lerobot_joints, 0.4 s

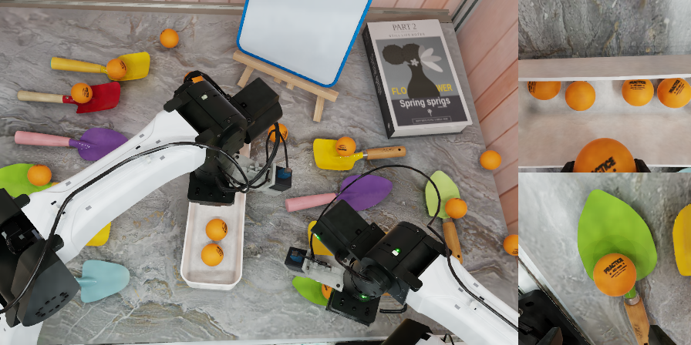R joints 40 60 42 -72 1 -28, 109 -217 85, -1 -1 -100, 93 -38 0, 56. L joints -49 119 114 -82 -1 48, 271 -4 138, 4 -3 -100, -99 12 -4, 38. Camera -4 0 856, 38 -10 -92, -4 -100 9
{"right_j1.pos": 39.6, "right_j2.pos": 60.1, "right_j3.pos": 42.2, "right_j4.pos": -72.5, "right_j5.pos": 0.9, "right_j6.pos": -28.0, "right_grip.pos": 60, "left_j1.pos": -49.1, "left_j2.pos": 119.2, "left_j3.pos": 113.9, "left_j4.pos": -82.0, "left_j5.pos": -1.1, "left_j6.pos": 47.6, "left_grip.pos": 41}

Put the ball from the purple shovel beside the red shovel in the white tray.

{"right_j1.pos": 39.4, "right_j2.pos": 60.1, "right_j3.pos": 42.2, "right_j4.pos": -72.5, "right_j5.pos": 0.9, "right_j6.pos": -28.2, "right_grip.pos": 61, "left_j1.pos": -49.4, "left_j2.pos": 118.8, "left_j3.pos": 112.5, "left_j4.pos": -80.5, "left_j5.pos": -2.3, "left_j6.pos": 46.2, "left_grip.pos": 37}
